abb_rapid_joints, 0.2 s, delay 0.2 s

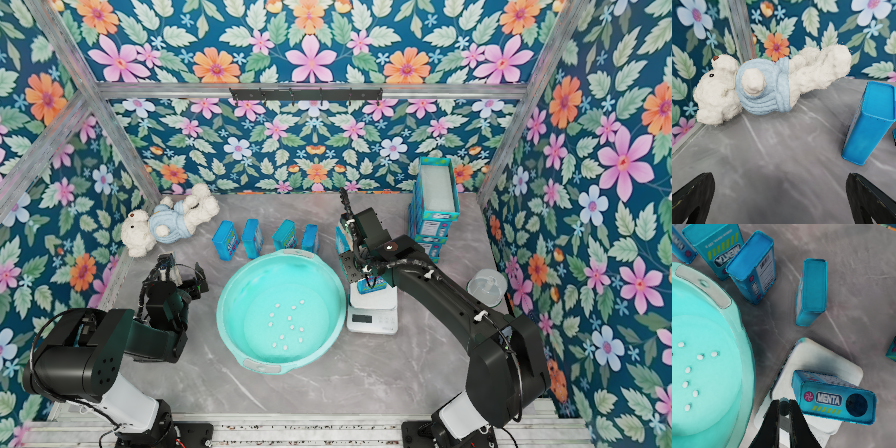R joints 31 88 74 -42 4 5, 351 -111 183, 50 22 -84, 42 -91 1, 8. L joints -1 94 16 63 -17 -1, 378 350 106, 93 28 -24, 28 -96 -6, 94. Camera -112 -61 905, 63 -1 -78, -1 -100 0
T_ROB_R: MoveAbsJ [30.7,88.1,73.8,-41.5,3.5,4.8], vmax, fine, tool0;
T_ROB_R: g_MoveTo 7.9;
T_ROB_L: MoveAbsJ [-0.8,94.1,16.4,63.3,-17.5,-1.0], vmax, fine, tool0;
T_ROB_L: g_MoveTo 93.6;

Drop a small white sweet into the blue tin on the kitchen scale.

T_ROB_R: MoveAbsJ [20.8,81.6,67.1,-37.1,0.5,0.6], vmax, fine, tool0;
T_ROB_R: g_MoveTo 2.4;
